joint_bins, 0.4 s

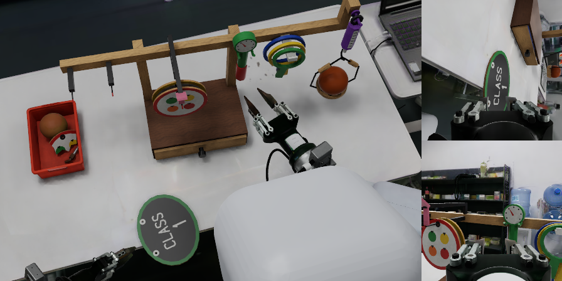R joints -44 24 -24 118 50 16 31, 538 -180 280, 95 31 -3, 31 -95 0, 36. L joints 18 -12 74 -100 -129 13 30, 321 184 52, 38 -80 -47, 20 -42 88, 31. Camera -31 79 1314, 42 -12 -90, -27 -96 0

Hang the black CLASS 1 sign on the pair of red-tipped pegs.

128 128 128 128 128 128 128 106 170 96 116 171 137 111 197 86
